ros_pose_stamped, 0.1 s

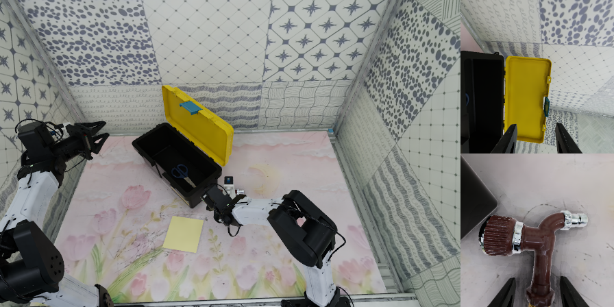R 346 -56 23, 57 -4 -82, -5 -100 2, 46. L 476 340 316, 84 -50 -22, 20 -9 97, 41. Camera -103 -47 893, 63 -2 -78, -3 -100 0
right_pose: {position: {x: 0.3456, y: -0.0561, z: 0.0232}, orientation: {x: 0.954, y: -0.020, z: 0.299, w: 0.014}}
right_gripper: {position: 0.0464}
left_pose: {position: {x: 0.4758, y: 0.3397, z: 0.3164}, orientation: {x: 0.675, y: 0.394, z: 0.299, w: 0.547}}
left_gripper: {position: 0.0407}

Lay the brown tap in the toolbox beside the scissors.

right_pose: {position: {x: 0.3436, y: -0.0566, z: 0.0200}, orientation: {x: 0.955, y: -0.016, z: 0.296, w: 0.011}}
right_gripper: {position: 0.0474}
left_pose: {position: {x: 0.4757, y: 0.3397, z: 0.3163}, orientation: {x: 0.675, y: 0.395, z: 0.299, w: 0.546}}
left_gripper: {position: 0.0411}
